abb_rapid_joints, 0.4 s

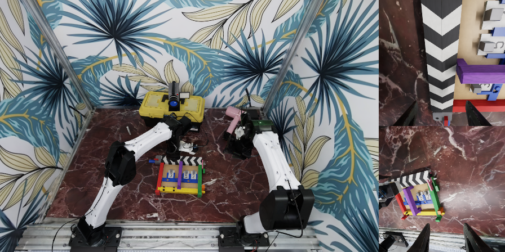R joints 1 84 81 -76 -17 20, 286 -248 205, 16 30 -94, -27 -91 -33, 40. L joints -41 137 126 -78 0 51, 352 -4 74, 0 0 -100, -100 5 0, 59. Camera -109 -63 898, 62 -1 -79, 0 -100 2
T_ROB_R: MoveAbsJ [1.4,84.2,81.2,-76.0,-16.7,19.9], vmax, fine, tool0;
T_ROB_R: g_MoveTo 39.8;
T_ROB_L: MoveAbsJ [-41.4,137.1,126.0,-78.1,-0.5,51.0], vmax, fine, tool0;
T_ROB_L: g_MoveTo 59.5;

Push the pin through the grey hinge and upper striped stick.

T_ROB_R: g_MoveTo 40.0;
T_ROB_L: MoveAbsJ [-32.4,123.5,104.0,-61.8,7.6,48.6], vmax, fine, tool0;
T_ROB_L: g_MoveTo 36.4;
